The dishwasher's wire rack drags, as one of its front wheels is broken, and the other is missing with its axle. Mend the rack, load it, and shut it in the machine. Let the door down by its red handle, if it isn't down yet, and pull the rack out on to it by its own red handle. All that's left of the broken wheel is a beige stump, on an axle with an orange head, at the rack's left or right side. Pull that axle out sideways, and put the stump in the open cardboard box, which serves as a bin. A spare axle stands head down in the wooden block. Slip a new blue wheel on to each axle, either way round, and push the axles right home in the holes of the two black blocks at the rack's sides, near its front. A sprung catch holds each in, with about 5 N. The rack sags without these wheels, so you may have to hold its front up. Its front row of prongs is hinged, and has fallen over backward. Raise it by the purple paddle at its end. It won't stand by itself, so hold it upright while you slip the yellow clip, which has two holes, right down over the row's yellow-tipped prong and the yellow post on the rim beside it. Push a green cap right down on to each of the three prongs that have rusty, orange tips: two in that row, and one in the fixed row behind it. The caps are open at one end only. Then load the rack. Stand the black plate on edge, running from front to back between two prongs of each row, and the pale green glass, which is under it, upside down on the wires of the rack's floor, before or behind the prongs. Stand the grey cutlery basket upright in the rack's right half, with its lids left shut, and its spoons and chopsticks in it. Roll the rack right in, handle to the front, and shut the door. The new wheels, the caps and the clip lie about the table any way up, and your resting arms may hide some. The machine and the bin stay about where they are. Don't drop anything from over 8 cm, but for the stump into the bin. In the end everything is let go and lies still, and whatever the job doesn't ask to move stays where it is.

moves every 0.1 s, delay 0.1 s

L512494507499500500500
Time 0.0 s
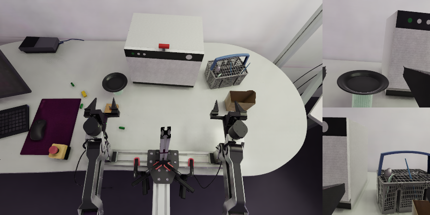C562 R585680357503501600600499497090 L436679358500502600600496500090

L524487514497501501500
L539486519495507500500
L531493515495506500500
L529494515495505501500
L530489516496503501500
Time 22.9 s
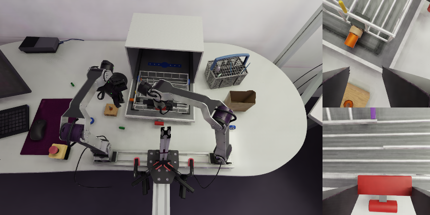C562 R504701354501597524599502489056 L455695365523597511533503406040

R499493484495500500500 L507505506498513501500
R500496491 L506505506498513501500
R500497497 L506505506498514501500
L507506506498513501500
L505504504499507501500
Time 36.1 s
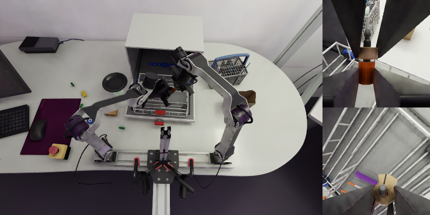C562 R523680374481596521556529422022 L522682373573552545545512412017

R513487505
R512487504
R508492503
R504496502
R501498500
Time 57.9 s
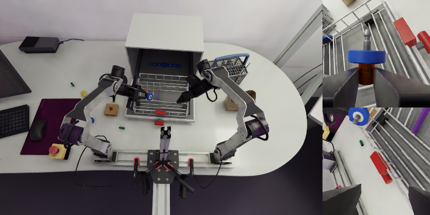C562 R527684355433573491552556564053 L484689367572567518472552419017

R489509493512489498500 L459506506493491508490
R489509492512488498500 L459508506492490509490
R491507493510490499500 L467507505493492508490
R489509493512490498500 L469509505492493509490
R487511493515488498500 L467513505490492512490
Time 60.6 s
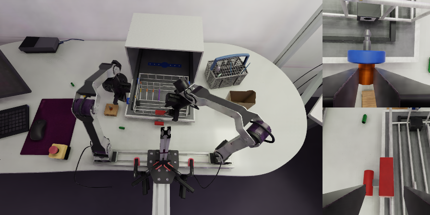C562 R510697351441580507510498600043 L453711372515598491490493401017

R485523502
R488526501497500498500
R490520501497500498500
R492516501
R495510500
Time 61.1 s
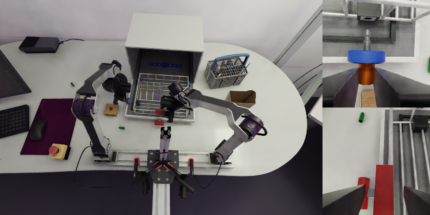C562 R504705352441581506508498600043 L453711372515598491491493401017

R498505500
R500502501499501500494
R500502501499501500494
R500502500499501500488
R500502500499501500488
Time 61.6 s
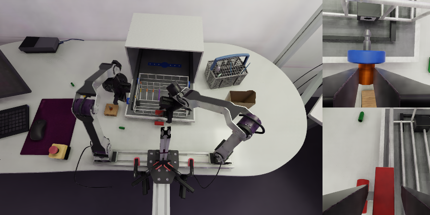C562 R503706352441581506508498600036 L453711372515598491491493401017

R500502500499501500488
R500502500499501500488
R500502500499501500488
R501502500499501500489
R501502500499501500494
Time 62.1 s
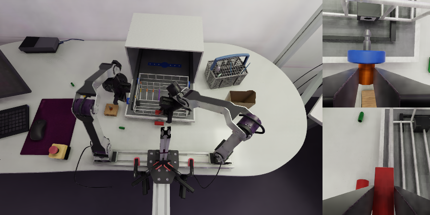C562 R503706352441580506508498600021 L453711372515598491491493401017

R500502500499501500494
R500495501495501500494
R499487503492501500504
R498482503490502500500
R497480505491502501500
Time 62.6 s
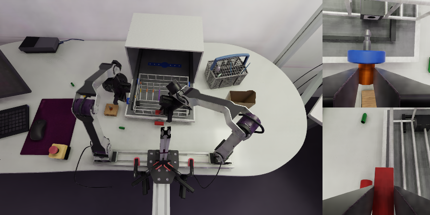C562 R503704351441581501508504600021 L453711372515598491491493401017

R498487504494502501500
R498494504
R499498503
R499499503
R499499502
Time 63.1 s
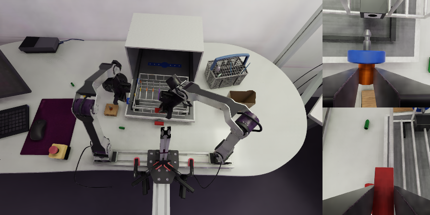C562 R503700352441581497509510599021 L453711372515598491491493401017

R500499502
hold
hold
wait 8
L503500499499500499490
L505499498499500498490
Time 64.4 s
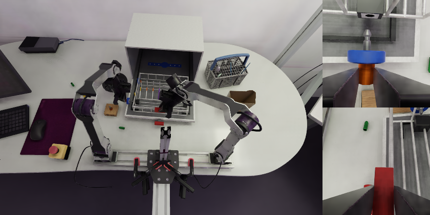C562 R503700352441580497509511599021 L453711372515598491491493401017

L504499499
L503499500
hold
hold
hold
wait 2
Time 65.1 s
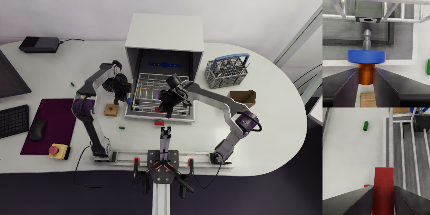C562 R503700352441580497510511599021 L454711372516598491490492401017

hold
hold
L500502500
L501504500499501499490
L501503500
L500502500
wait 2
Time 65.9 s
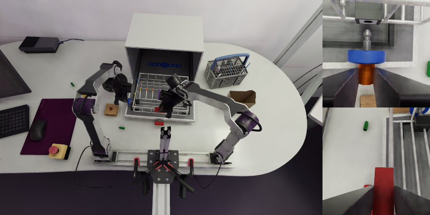C562 R503700352441580497510511599021 L454712372517598490490491401017

hold
hold
L503500500
L507499499
L511499499
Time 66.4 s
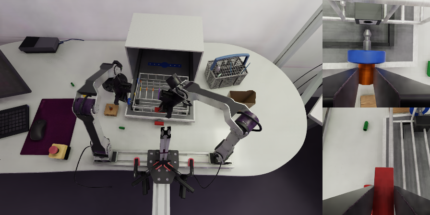C562 R503700352441580497510511599021 L455712372517598490490491401017

L512500499
L512500499
L511500499
L508500499
R498500500 L507500499
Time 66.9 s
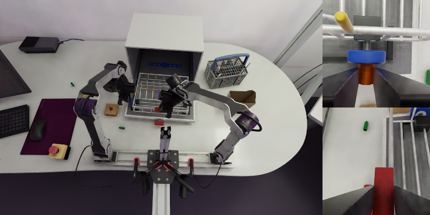C562 R503700352441580497510511599021 L460711371517598490490491401017

R497500500 L508500499
R496500500 L510500499
R497500499 L508500499
R498501499 L504500499
R498501499 L504500499
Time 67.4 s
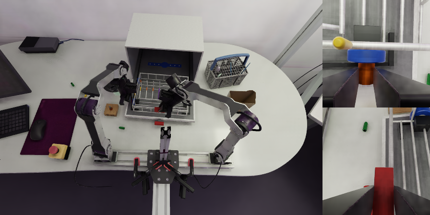C562 R502700353440580497510511599021 L461711371517598490490492401017

R498501499 L504500499
R500500499 L502500499
R502500499 L499500500
hold
hold
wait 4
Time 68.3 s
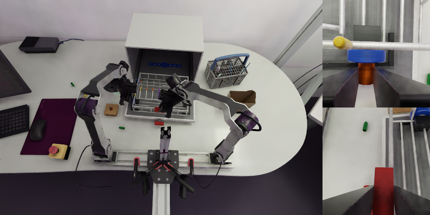C562 R502700352441580497510511599021 L461711371517598490490492401017

hold
R500500500500499500490 L499500500500500500518
L499500500500500500518
L498500501500500501515
L497501501
R500507498503500499490 L497501501
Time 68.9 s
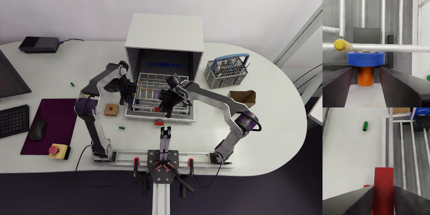C562 R503700353441580497510511599021 L462711371519598490489492401033

R500513496506500499490 L497501500
R500517496509500499490 L492487501
R500518494508500499490 L488473501
R501511495505500499522 L476475499502494502500
R501506496501500499522 L465483496504489501500
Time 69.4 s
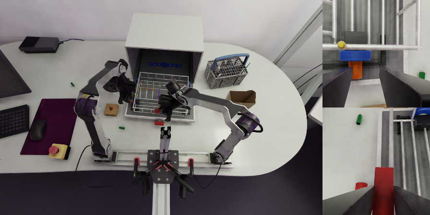C562 R503706352442581506510500599026 L460705371519598489490491401033

R500502498500500500516 L472492495502492501500
L471502490501491501500
L468507487501489501500
L460511483501486501500
L470507489501490501500
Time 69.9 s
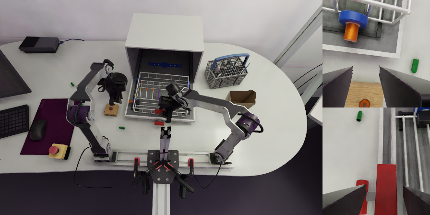C562 R503707352442581506510500599042 L448704367521598494504493400033

R506492499 L471506489501489501500
R512485498 L467508488502488501500
R516480498 L460510484502486501500
R511485500 L471507487501490501500
R519488501 L471507487501489501500
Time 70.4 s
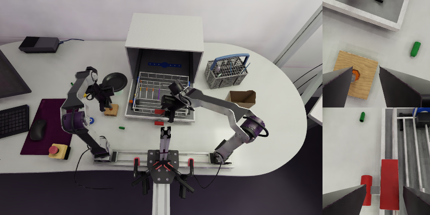C562 R506703351442581506510500599042 L434707362523597500522495403033

R530490500 L467508487501488501500
R538488501 L460510483501485501500
R526493500 L471508487500489501500
R526493500 L472507487500489500528
R532492499 L468508487501488500528
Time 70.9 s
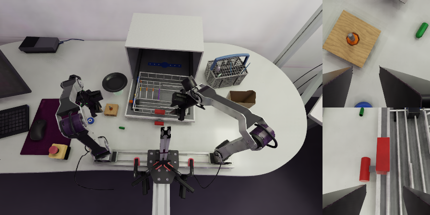C562 R519698351442581506510500599042 L422710357523597506538497408039

R539490500 L460510483501486501517
R527492500 L471508486500490501500
R527493500 L472508486500489500500
R532493499 L468509485500487500500
R539491501 L461511482500485500500
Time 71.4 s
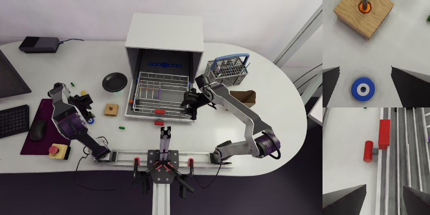C562 R533694351442581506509500600042 L408712353523596514553500415061

R526492501 L472509486499490500500
R526492501 L486506491499495500500
R531490500 L495503496
R537489502 L497502498
R526491502 L497502498
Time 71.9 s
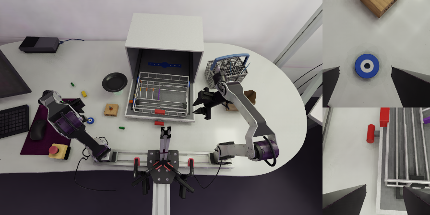C562 R548691350442581505509500600042 L401715349522596517561500421061

R521493502 L497502498
R520494501 L497502498
R519494501 L497502498
R516495501 L497502498
R512497501 L498501498
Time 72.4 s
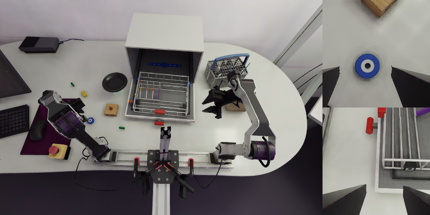C562 R558688350442581506510499600042 L400715349522596517561500421061

R510497501 L498501498
R509498501
R508498501
R508498500
R508497500
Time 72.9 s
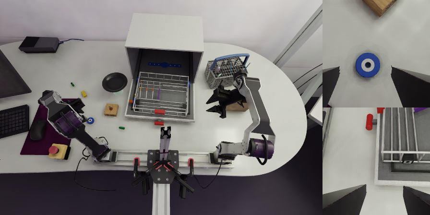C562 R563687350442581507510499600042 L400715349522596517562500421061

R505498501
R502499501
hold
hold
hold
L502512500
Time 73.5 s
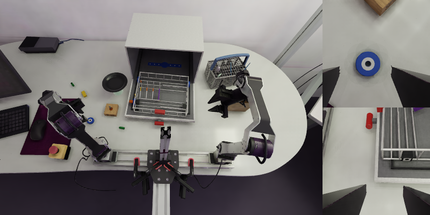C562 R565686350442581507510499599042 L400715349521596517562500421061

L504524500499499501500
L508530499
L509528499
L508522500
L507519500
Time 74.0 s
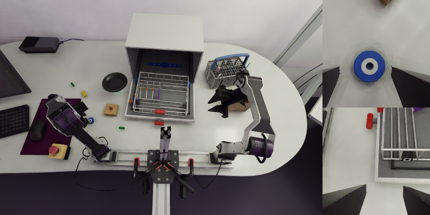C562 R565686350441581506510500600042 L400725349519597517563501422061

L505511500
L504505500
L502501501500500499460
L502500501500500499460
L502500501500500499460
